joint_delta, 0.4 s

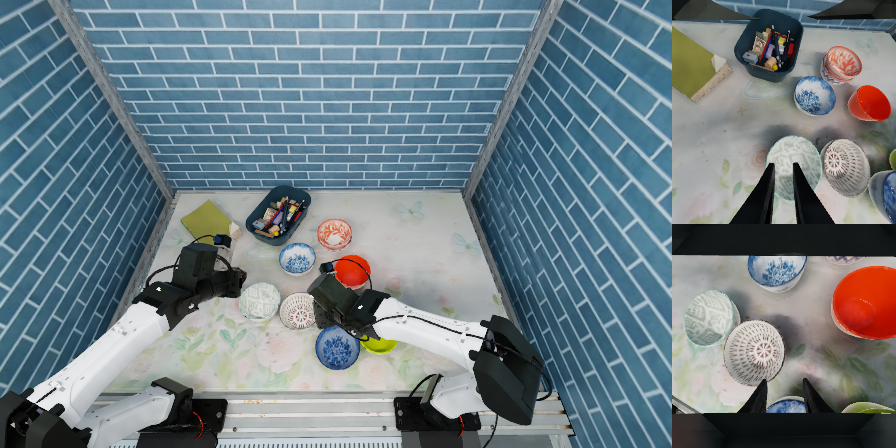R joints 56 79 52 -29 12 35, 227 -37 113, 47 32 -82, 34 -93 -16, 39. L joints -20 62 45 -30 2 -14, 292 187 162, 64 -28 -72, -20 -96 19, 19. Camera -127 -58 883, 64 -1 -77, -1 -100 0

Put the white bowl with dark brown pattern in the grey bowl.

R500500500500500500501 L525330322531498504521
